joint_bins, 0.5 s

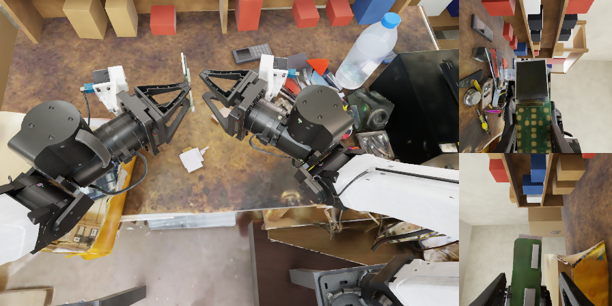R joints 32 92 35 55 -18 90, 354 -30 205, 65 76 -3, -3 -2 -100, 57. L joints -35 87 37 44 17 -88, 333 13 214, 60 -79 -10, 5 -9 99, 37. Camera 86 -17 590, 36 -8 -93, -11 -99 4

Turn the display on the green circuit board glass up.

64 111 129 111 13 126 155 128 141 182 32 93 161 90
